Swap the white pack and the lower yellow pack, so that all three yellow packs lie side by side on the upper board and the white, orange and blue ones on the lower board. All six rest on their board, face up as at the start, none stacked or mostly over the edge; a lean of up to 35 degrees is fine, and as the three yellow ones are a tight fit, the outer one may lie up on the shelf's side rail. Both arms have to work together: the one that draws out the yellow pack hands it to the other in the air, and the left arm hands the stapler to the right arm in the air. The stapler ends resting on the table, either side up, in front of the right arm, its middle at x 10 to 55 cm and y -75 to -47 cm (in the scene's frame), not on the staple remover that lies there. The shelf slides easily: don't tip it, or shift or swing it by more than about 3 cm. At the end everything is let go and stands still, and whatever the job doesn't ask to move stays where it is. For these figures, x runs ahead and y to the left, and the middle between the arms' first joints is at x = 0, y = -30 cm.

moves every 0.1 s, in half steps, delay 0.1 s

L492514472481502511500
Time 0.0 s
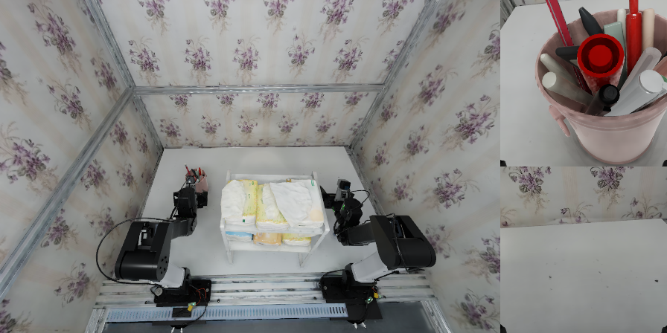C551 R591693380500518598600506499094 L434702380479545587597518514093

L483526445463502520500
L477518427453506526500
L471504422451508530500
L467500424447512528494
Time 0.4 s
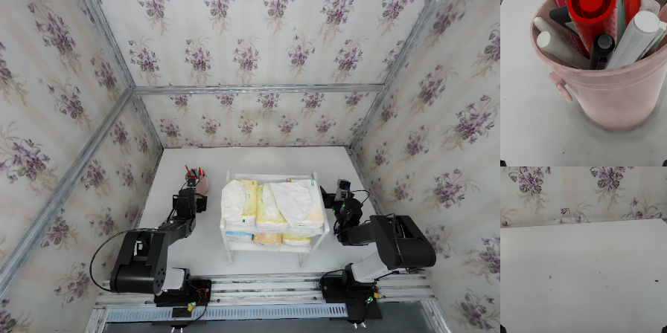C551 R591693380500518598600506499094 L433704373478556580596526508093

L466500425442514524494
L470502424438518517493
L477506420433522508500
L483502414430526501495
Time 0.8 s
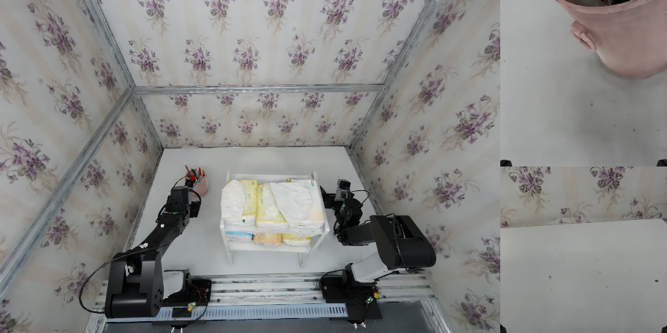C551 R591693380500518598600506499094 L428702364475571565593537495086

L485496411430526493500
L487488407430526485495
L488486404428526478500
L482478401428524474495
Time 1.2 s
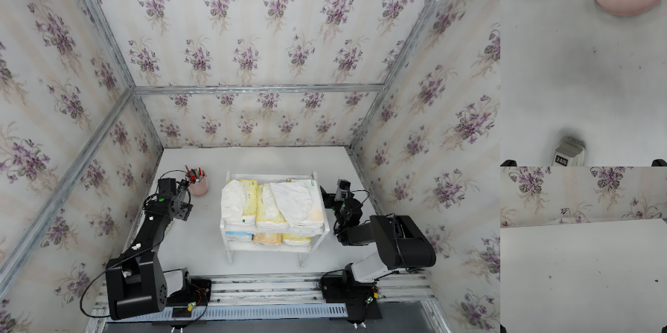C551 R591693380500518598600506499094 L422699355482588544592530477080

L478470399428524471500
L462462404437518473494
L450456411442514474495
L457464423454510482500
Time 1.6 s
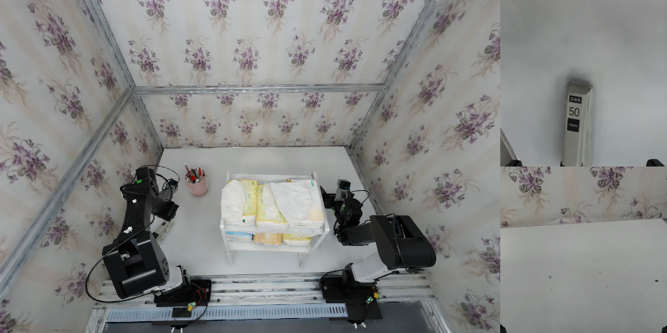C551 R591693380500518598600506499094 L415693347492598519593514467074

L469472434466508486500
L495484449475508490500
L504490460481506493500
L508494474488506496500
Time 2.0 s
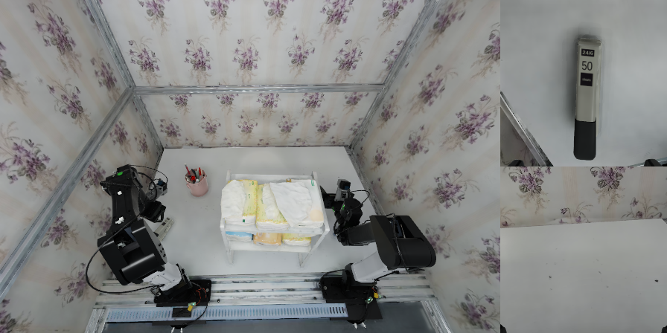C551 R591693380500518598600506499094 L407689340498600504593503464072

L506494480491504496500
L504494483493502497500
L504494483493502497500
L502494487
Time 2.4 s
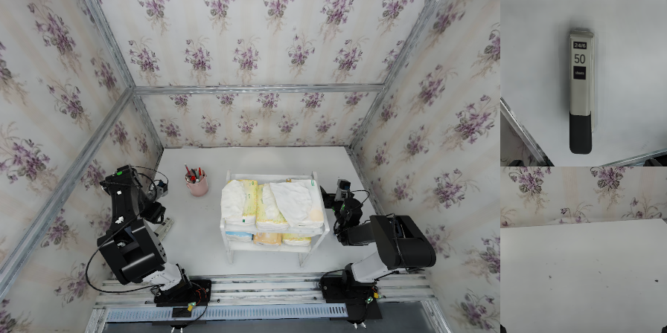C551 R591693380500518598600506499094 L407688339499600501593501462072

L500496493
L500498496
hold
hold
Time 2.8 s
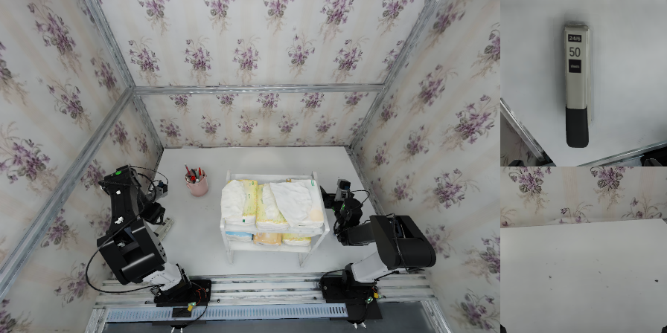C551 R591693380500518598600506499094 L408688337500600499592500462072

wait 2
L492516517507500503500
L485530533510498505500
L485566537510500505491
L490598537507500503491
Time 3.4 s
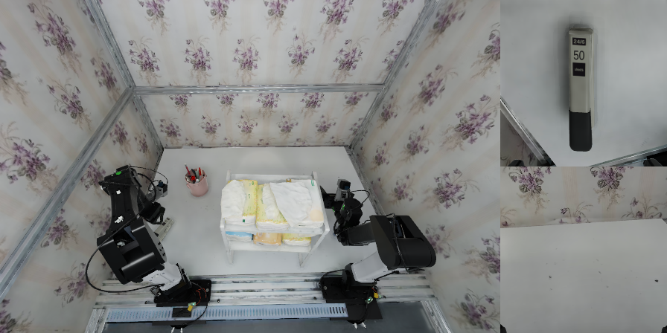C551 R591693380500518598600506499094 L407690339499600501592501462070

L497612525503500501494
L499608522503500501500
L498588520505500504500
L499572517507500503500
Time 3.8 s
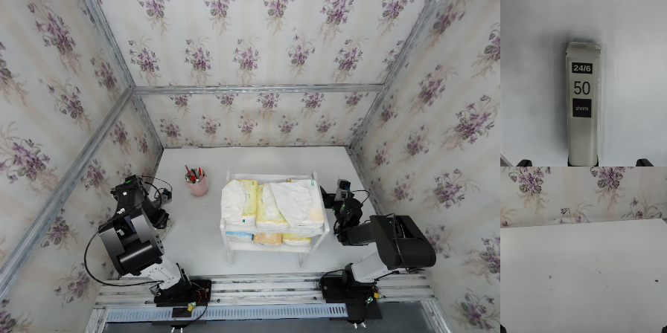C551 R591693380500518598600506499094 L406706339501600497592498462062

L501556513507500503500
L504548507504498502500
L505532504
L505520504
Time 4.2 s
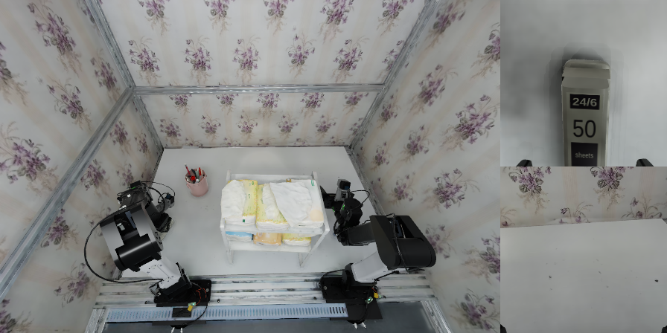C551 R591693380500518598600506499094 L406714340501600498592499462062

L505512504503500501460
L507510503500500500460
L507510500500500500460
L507510500500500500475
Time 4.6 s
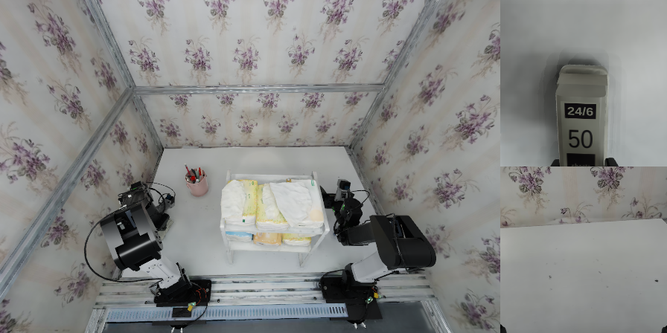C551 R591693380500518598600506499094 L406715340500600499592499462025

L506510499500500500476
L507510500500500500476
L506510499
L506510499
L507510500
L507510500
L507510500
L507510500
L506510499
L506510499
L506510499
R505496509496504493500 L513490487495498496490
R512492516493506485500 L520472476490496492490
R519448538500510477500 L521432492498490492490
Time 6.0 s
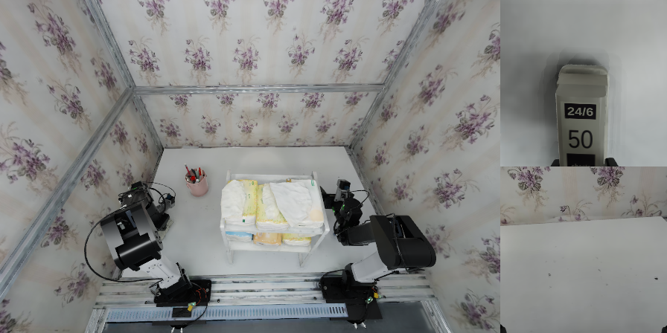C551 R591693380500519598600506499094 L406715340500600498592499462025

R521398557508512471500 L520392506503484493490
R514350564517514466500 L527358544523472495490
R505334558516516465500 L541346567535464495490
R490336541511516465495 L560344571541456487490
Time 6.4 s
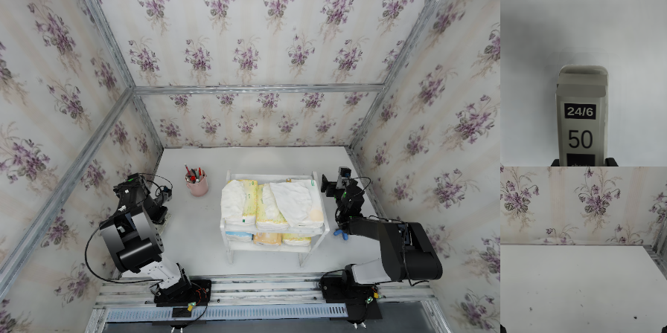C551 R593678389508513599599493493094 L408702344501600502595500469025

R484340528506518464495 L567344571543450478490
R474342511502518466495 L568340569546448472490
R466340498501518464500 L569332566548446468490
R457344479500516465500 L571326562552448463490
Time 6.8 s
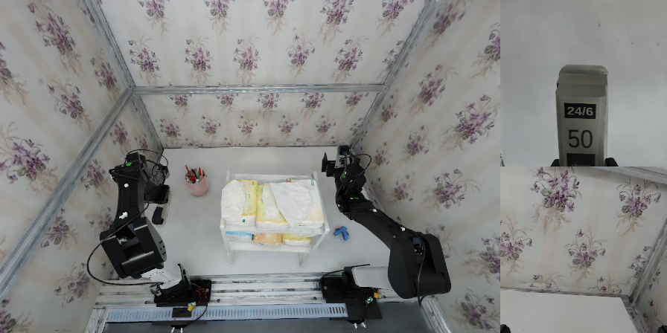C551 R588650395514502599597477487089 L416681357505597523600498490025

R452346468497516464500 L574320556553450460490
R443354453495516465495 L577316549553454453490
R436358441492514465495 L580312542553458449490
R429372426490510461495 L586310534553462444490
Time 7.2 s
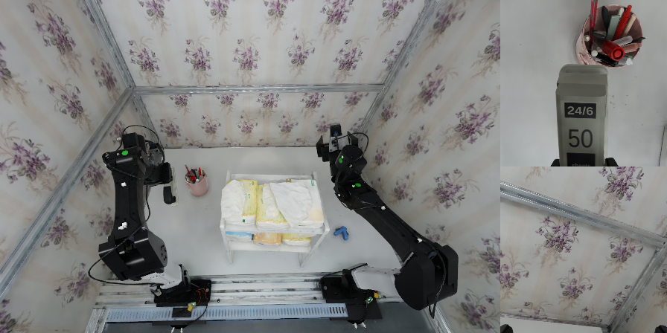C551 R575624392516497599591463484085 L425657367511588546598482512025

R427380416489508460500 L591308526552466440490
R421396405487504456500 L601308516549472435490
R415408400485500453500 L606306508547478431490
R404430397484494447495 L617312499542486427490
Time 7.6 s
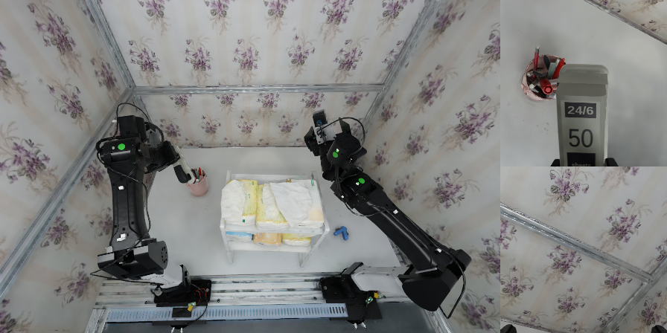C551 R557602379511495599584448488082 L438634372522573565586455522025

R396452399482490440495 L625318494537492423490
R389476399483484433495 L637336486528498419490
R387488396486478431500 L644344487523504418490
R389498392492474430500 L653364481513512422490
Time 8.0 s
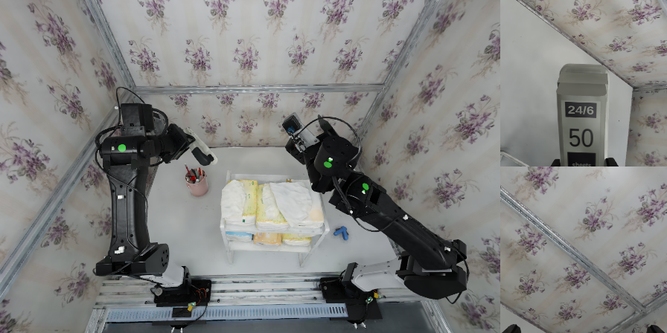C551 R535592361496499600569428502076 L458613371540556572565427521025

R392504388498470431500 L656376479508516425490
R402510394501470436500 L650398474503520435490
R408514399503470444500 L643410469501520443490
R437512424504476457495 L607420472505516455490
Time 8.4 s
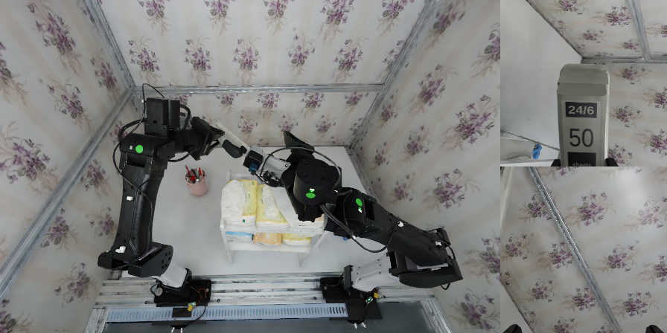C551 R514593342474505597541410515075 L483605366561547564542413524025

R458510443505482466495 L580424477509512464490
R485500472505492481500 L540426489517504473490
R499492487504498491500 L519430500520500479490
R507488496 L506430506525500483490
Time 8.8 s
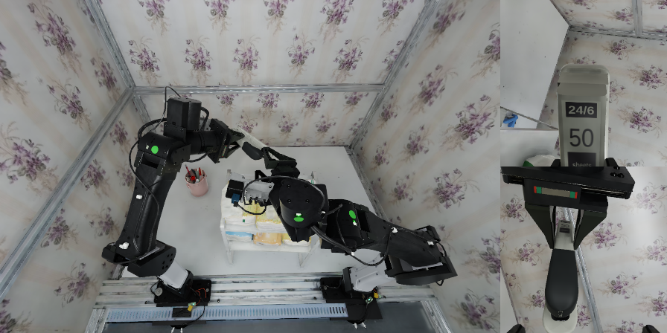C551 R506596333465508593523404517071 L495604362570545556534411529025

R508488498 L503432505526500484490
R507488496 L504432502527500486490
R508486498 L506434501527502486490
R505488497 L504436500525502487490
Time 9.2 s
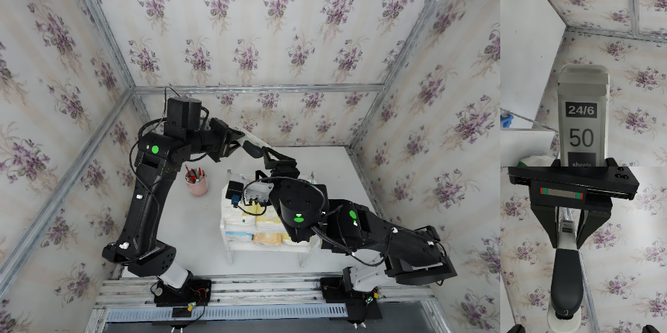C551 R506596333465508593522404517071 L496603362570543557532410529025

R503494498 L502444499523502491490
L502452496518502491490
R497504499 L502466496515502493490
L502482496508502498490
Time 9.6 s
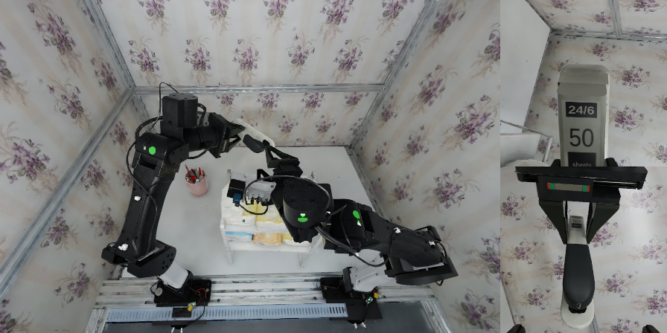C551 R507594333466508594523404516071 L496597363572536560528407522025

L501494497
hold
L500504500
L500504500
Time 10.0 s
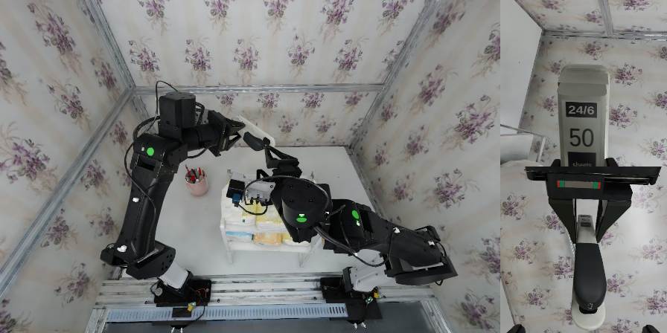C551 R507594333466508594523404516071 L496595363573533560527406519025

L500504500
L498506501
L500506500
L500506500
L500506500
L498506501
L498506501
L501506502
L501504502
hold
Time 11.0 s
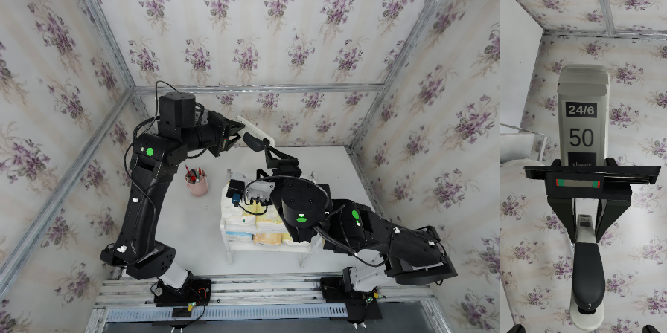C551 R507594333466508594523404516071 L496595362573533560527406519025

hold
R491500515499496503500
R480500529499492503500
R476502557499494503494
R475504581501498502493
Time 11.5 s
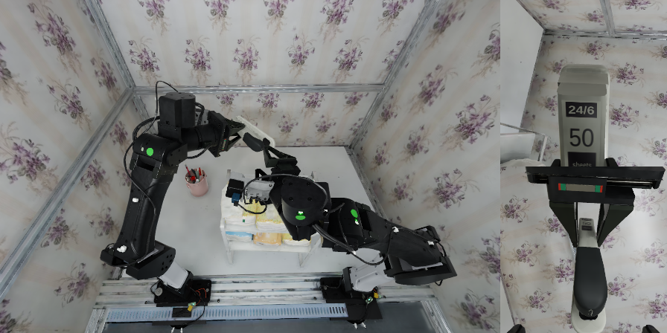C551 R506595334464508593523404517070 L496595362573533560528406519025

R478504579501500502494
R482498567
R488488538501496506500
R494478518502496508500
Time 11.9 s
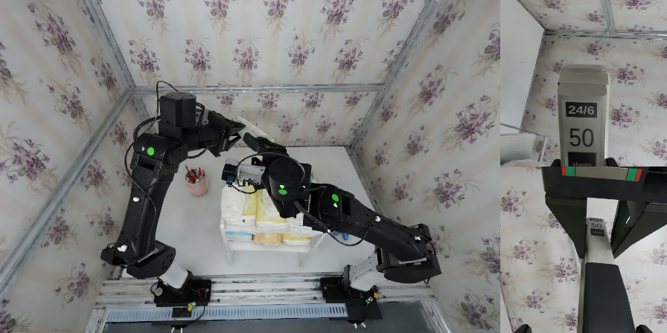C551 R503599347467510594520404518063 L496595363572534560528406519025

R498474504504496510460
R502474503504498510460
R502480503501498506460 L500496500
R499490503501498502472 L501488502
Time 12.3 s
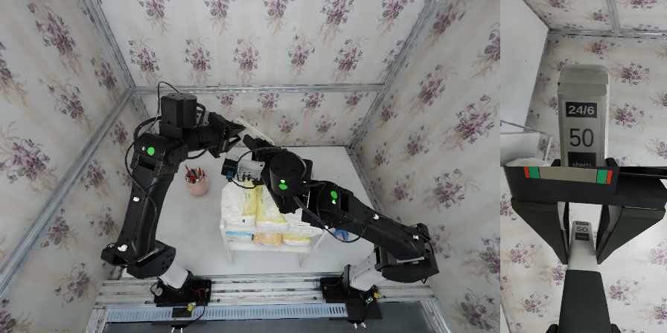C551 R503597348466508594523404517029 L496597362572536559529407520025

R501490502501498502472 L501488502
R498492501499498503472 L501490502
R498494501 L501492502502500496534
R500496500 L501494502502500496534
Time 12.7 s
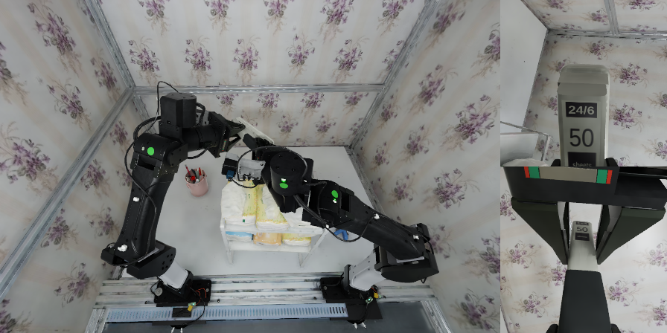C551 R503596348466509594522404517029 L496596362572535560528406520027

L500498500502500499528
R504490500501500506490 L500514496
R506490501501502506490 L499514494
R506490501501502506490 L497514495
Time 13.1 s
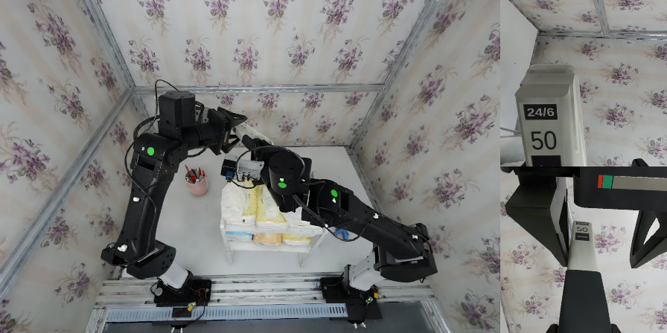C551 R502597348465510593520404518029 L497593363573531561526405517057

R506490501501502506490 L495514496
R506490501 L495514496
R504492500 L498514497
R504492500 L499514498
R506492501 L500516500
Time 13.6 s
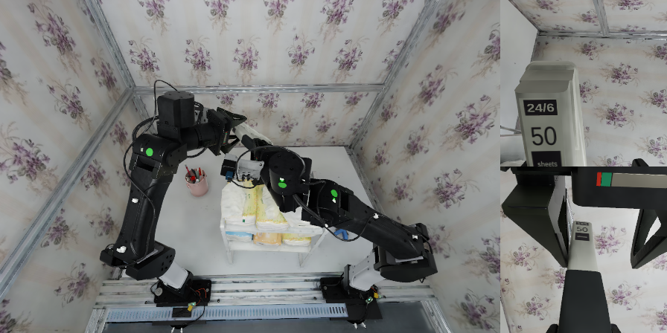C551 R502597348464510593521404518029 L496593362573531561526405517057

R506494501 L500516500
R504494500 L501514502
R504496500 L498508501
R506496499
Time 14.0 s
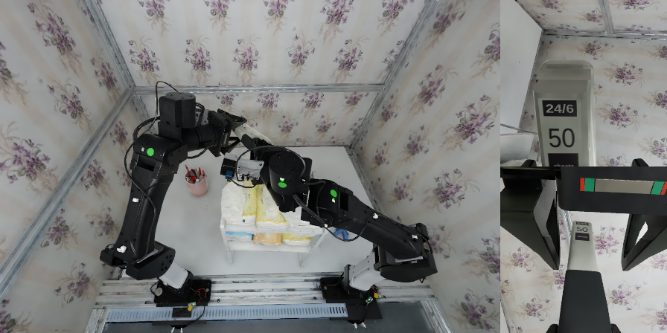C551 R502597348464509593522404518029 L496595362573533560527406519057

R506496499
R506496499
R506496499
R506494499
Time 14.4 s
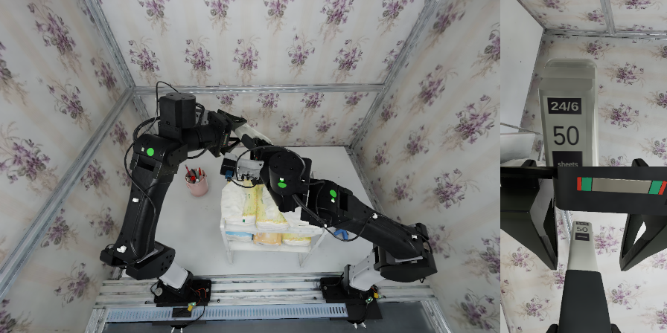C551 R502597348465509593522404518029 L496595362573533560527406519057

R504496500
R503496498
R503496498
R503496498
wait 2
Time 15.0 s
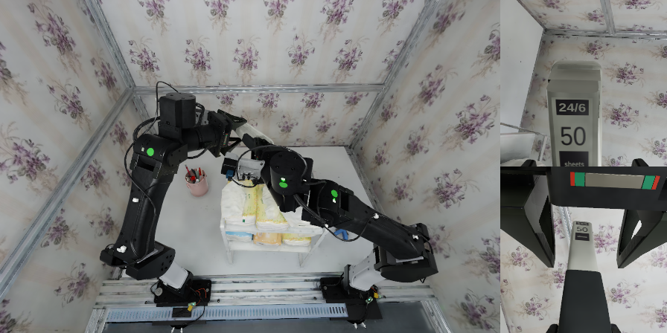C551 R503596348465508593523404517029 L496595362573533560527406519057

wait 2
R508500483 L488500484498502501500
R517498466500502500490 L476502468495504503500
R530496468499506506490 L458488455499504503511
R536496471498506508490 L445468445506502501511
R557502517497518514490 L460466454507502500506
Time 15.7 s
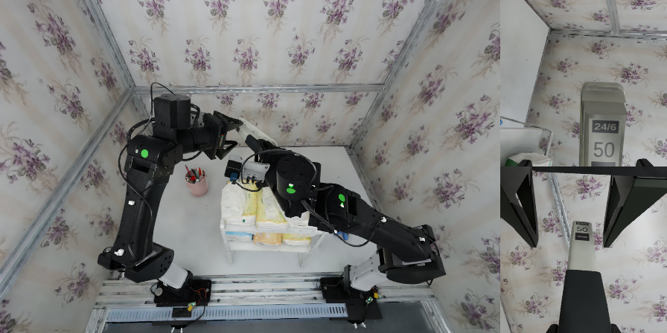C551 R506594345466507594526405517029 L492596360572535560529407521065

R570508553495526519490 L481476465504504500500
R594512588495536526490 L496494479
R615512608496544535490 L500504493
R629510607498546543490 L504512491508504516500
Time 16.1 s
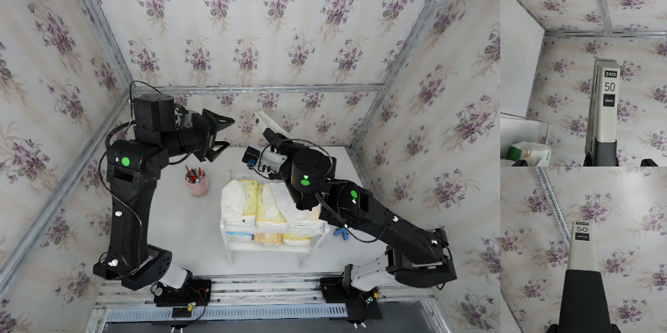C551 R519595353480506598538409513029 L488591355572533561529406518068

R633506599501544548490 L507516484522504531500
R634508589507542554490 L529522471533512546505
R634514585511540556490 L547524457540518553505
R631524579518538560490 L550522451546522556505
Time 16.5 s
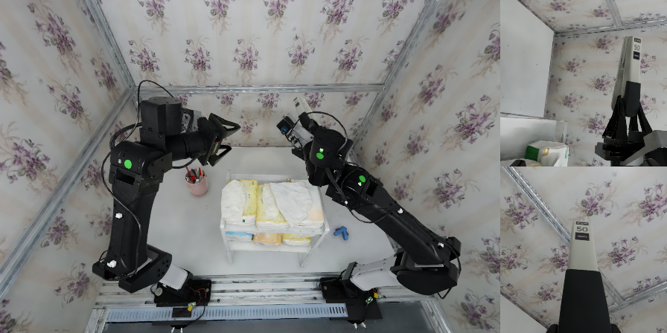C551 R545596370509503600559420497029 L492594351571537559542410506071

R630528578521536562490 L543522452549522557500
R629538573527534563490 L537520456551520556500
R628542572532532565490 L534516456552520555500
R622558569535526565490 L531514455556520553500
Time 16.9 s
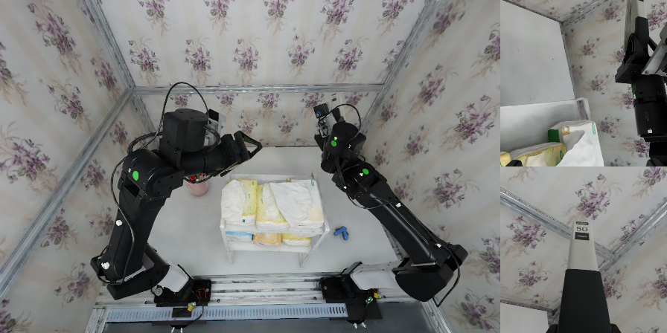C551 R571603383536501593575440472029 L503597340572542556562425477074

R614568568539522563490 L527514456556520553500
R597592567537514560490 L522510456559520551505
R582610569533510555490 L522506459560520548505
R557636570526502550490 L517508459560518548505
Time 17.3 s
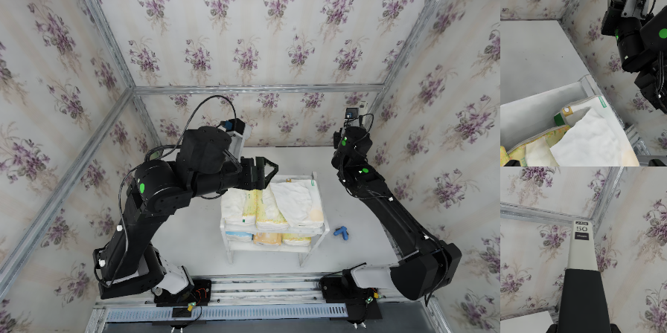C551 R594616391553500585580469449029 L511599329571545554570452448077

R539656572520496544490 L518506461561518547500
R519672561512490539490 L518508463561518547500
R507674550508488535490 L517510466561516547500
R491670536501484532490 L515514467561516547500
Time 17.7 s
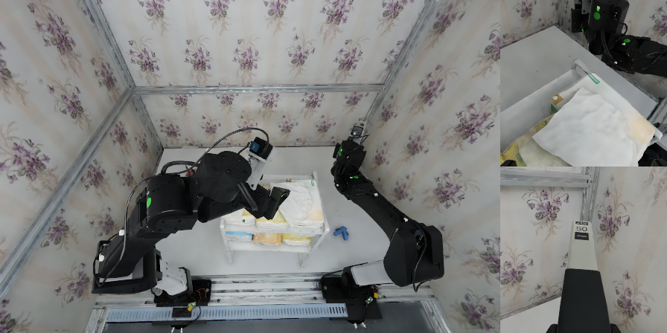C551 R603642398556507582582489445029 L516602319570546555567487427081

R482668525499484529490 L513516468561514547500
R473668510493482528490 L513518471561514547505
R467672497489480523490 L514518473562512544505
R462662484486480520490 L513522476560510545505
